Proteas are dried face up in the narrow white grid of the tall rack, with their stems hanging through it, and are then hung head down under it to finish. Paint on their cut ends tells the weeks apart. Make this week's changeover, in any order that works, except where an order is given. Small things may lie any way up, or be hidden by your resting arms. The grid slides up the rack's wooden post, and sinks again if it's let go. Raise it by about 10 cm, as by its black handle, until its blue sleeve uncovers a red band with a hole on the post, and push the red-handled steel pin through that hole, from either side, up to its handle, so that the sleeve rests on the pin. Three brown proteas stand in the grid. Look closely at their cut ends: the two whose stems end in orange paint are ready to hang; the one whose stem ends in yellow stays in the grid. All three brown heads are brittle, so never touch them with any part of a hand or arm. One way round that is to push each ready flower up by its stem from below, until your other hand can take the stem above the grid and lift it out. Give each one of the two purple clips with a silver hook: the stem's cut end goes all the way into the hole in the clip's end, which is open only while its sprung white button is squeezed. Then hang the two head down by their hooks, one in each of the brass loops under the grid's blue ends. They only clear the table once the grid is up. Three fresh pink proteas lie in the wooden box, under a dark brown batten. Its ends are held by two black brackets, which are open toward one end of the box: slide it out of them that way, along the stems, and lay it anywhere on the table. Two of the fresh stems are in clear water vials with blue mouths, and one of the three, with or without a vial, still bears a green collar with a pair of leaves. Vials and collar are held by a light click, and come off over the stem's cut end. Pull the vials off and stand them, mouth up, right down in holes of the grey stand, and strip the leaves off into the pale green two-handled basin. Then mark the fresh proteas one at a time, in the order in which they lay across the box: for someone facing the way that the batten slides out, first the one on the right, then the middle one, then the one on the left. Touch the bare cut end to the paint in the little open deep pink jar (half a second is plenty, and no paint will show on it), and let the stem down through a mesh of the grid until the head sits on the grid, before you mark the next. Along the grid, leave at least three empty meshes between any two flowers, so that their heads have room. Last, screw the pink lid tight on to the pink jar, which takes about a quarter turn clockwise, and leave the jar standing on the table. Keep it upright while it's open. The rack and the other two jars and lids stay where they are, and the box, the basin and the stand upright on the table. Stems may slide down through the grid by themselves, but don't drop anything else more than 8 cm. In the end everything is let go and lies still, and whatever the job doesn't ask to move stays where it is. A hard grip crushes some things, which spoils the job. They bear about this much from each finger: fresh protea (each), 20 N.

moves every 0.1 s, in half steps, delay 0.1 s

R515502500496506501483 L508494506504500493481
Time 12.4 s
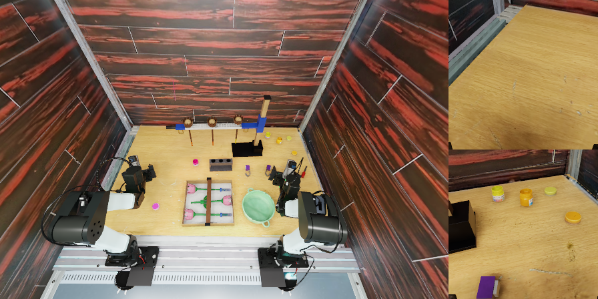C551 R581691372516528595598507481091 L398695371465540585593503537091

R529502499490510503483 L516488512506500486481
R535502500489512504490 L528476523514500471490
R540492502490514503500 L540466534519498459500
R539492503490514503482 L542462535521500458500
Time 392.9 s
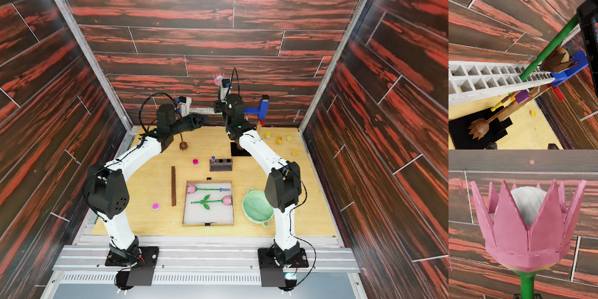C551 R499619423472496596596498528008 L482638403575518563557433452032

R514506477522500512500 L458506431506516519500
R514500477520500511500 L477526425507528529500
R511500482512500507500 L495534443504526526500
R510504484510500505500 L505552446501526529500
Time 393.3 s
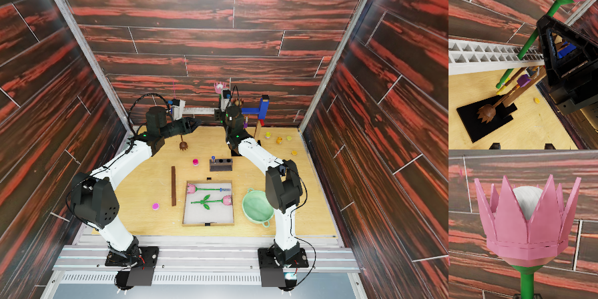C551 R499626422472490595596499528008 L477637394578523558559441445029

R508502485512500505500 L505560446499526530500
R508506485510500505500 L503552449500524527500
R508508485509500503500 L502540451501522523500
R507496488509500503500 L503540447503524524500
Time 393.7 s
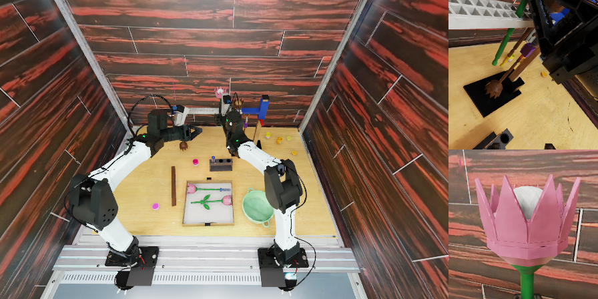C551 R500630421472489595596500528008 L477644389579533551560448439029

R505488488507500504500 L503546441502528529500
R505484490507500504519 L504548438502528529500
R505486490505500503519 L507546439500528527500
R505490490505500503511 L508542443501526525500
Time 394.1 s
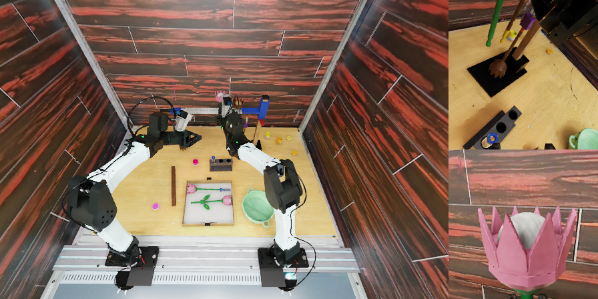C551 R500630421472487595596500528025 L477651383579543544561457433029

R505490490 L508538443501526523500
R505490490 L507540439502528527500
R505490490 L507546433501530529500
R505492490 L504540438502526527500
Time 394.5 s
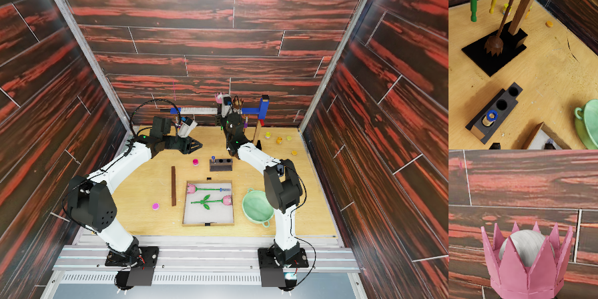C551 R500630421472487595596500528025 L478657377578553535557465426029

R505492488 L501534448501522525500
R508490472 L499536448502522527500
R513484454 L498542444502524529500
R519478433 L500544444501524529500
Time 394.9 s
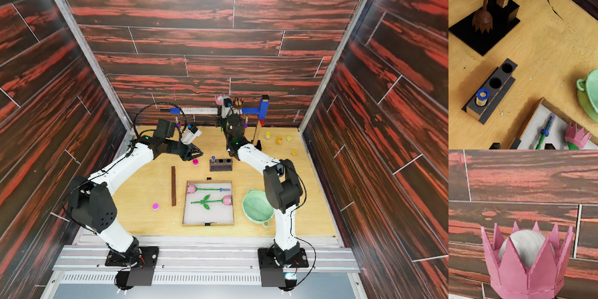C551 R500634419472489595596500528025 L479662370574561527552473419029

R524460420507500504500 L500544444501524529500
R527452417510500505500 L497540449500522527500
R527452418512500507500 L496538451499520525500
R522464435510500505500 L494546447500522527500
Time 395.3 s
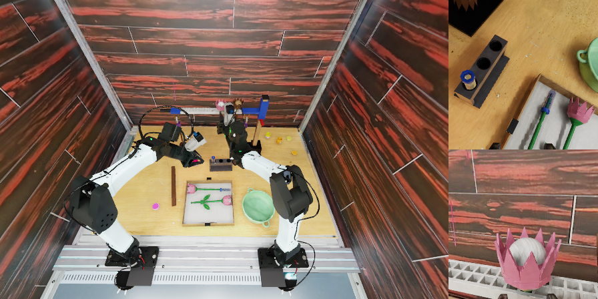C551 R503632408471488595596500529025 L480667364569570521546480414029

R516478451507502502500 L495554441499524532500
R510486470 L495554441499524532500
R507490481 L494548445498522528500
R506488486 L491546449498520528500
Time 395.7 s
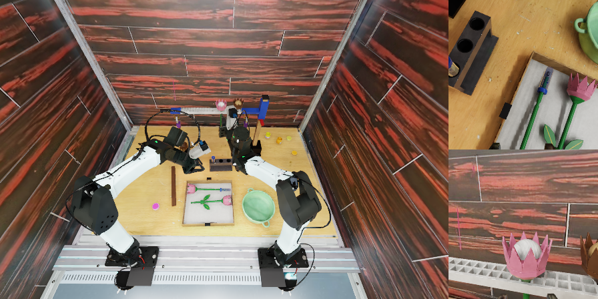C551 R505630403472486595596500529025 L481673358561578515538488408029

R507488488 L490550447497520530500
R507488488 L490554440497522532500
R506488486 L490556438496524535500
R506488486 L487552445495520531500
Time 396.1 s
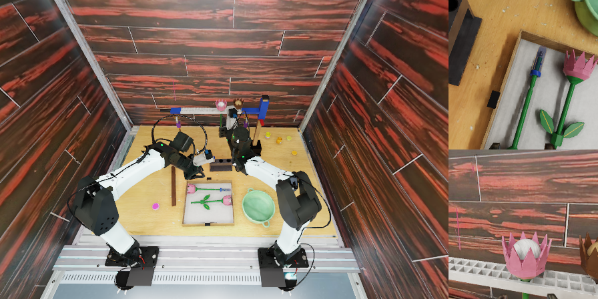C551 R505630403472486595596500528025 L482679352552585511530494405029

R505488488 L486546454496518526500
R505486488 L485554450495518531500
R505486488 L485562444494522535500
R504486486 L487560443493522533500
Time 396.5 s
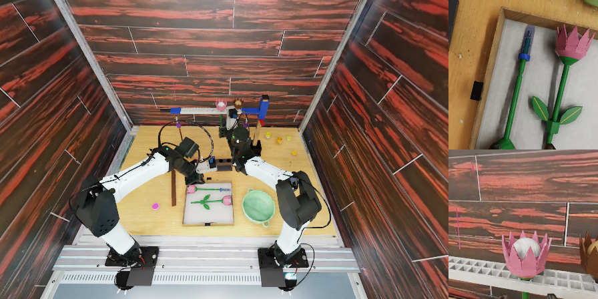C551 R505631403472486595596500528025 L482683346543590509521499402029

R505486488 L484560448493518531500
R505486488 L482556455492514530500
R505486488 L481552460492512528500
R504486486 L483546464491510524500
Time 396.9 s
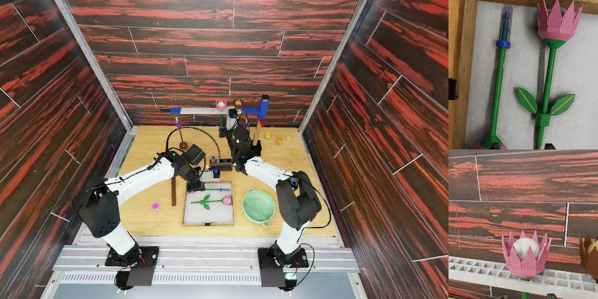C551 R505631403472486595596500528025 L483688341534594507512503401029

R504486486 L481542466490510522500
R505488488 L482538470489508520500
R503490491 L482538468491508519500
R503494491 L484538467489508520500
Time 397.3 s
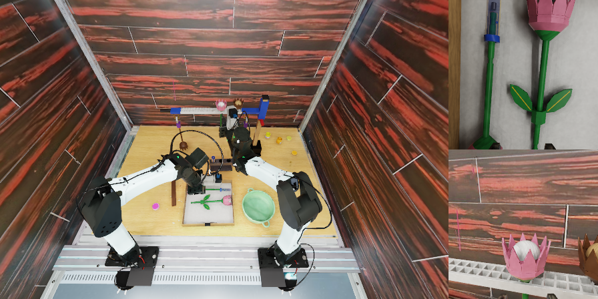C551 R505630403472485595596500528025 L483690339529595506508504400029

R503494491 L484538467489508520500
R503494491 L483532472490506516500
R503492491 L482528476490504514500
R503492491 L481524479491502511500
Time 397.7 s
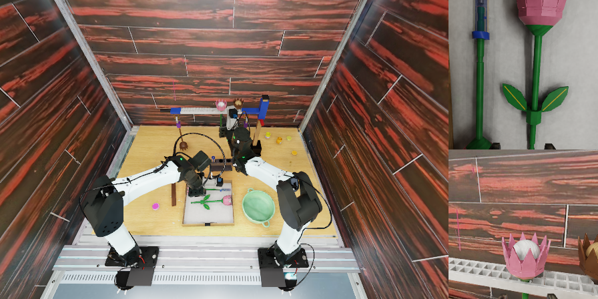C551 R505630402472485595596500528025 L483692338526596506506504400029

R502492493 L483522480491502511500
R501494496 L483522480490502509500
L485520479490502509500
L485520479490502509500
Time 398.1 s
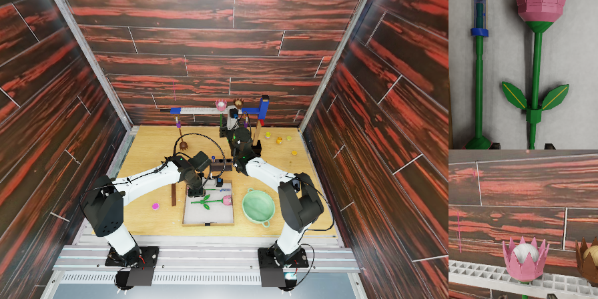C551 R505628402472484595596500528025 L482692338525597506506504400029

L485520479490502509500
L485520479490502509500
L485520479490502509500
L488518481490500509500
L491514486492500507500
L493508492495500504500
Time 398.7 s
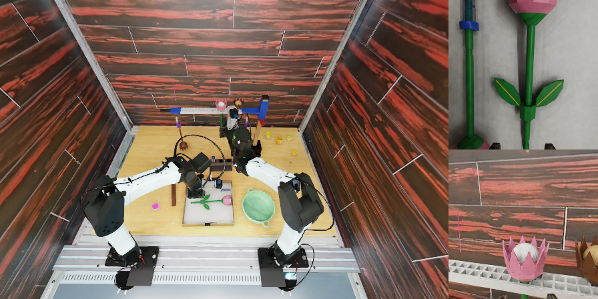C551 R506629401472484595596500528025 L481694336522597503505502400029

L496504495
L497502497
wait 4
L512510498
L525518499
L548534500
L564540504
